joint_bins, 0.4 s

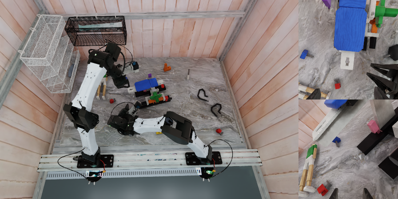R joints 71 125 86 -13 65 87, 296 112 97, 94 -3 -35, -24 -79 -56, 30. L joints -21 112 130 -90 15 48, 367 117 258, 18 -34 -92, -94 -34 -5, 66. Camera -148 -5 966, 49 0 -87, -2 -100 -1

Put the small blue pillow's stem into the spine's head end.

128 128 128 128 128 128 84 141 139 124 144 125 60 142
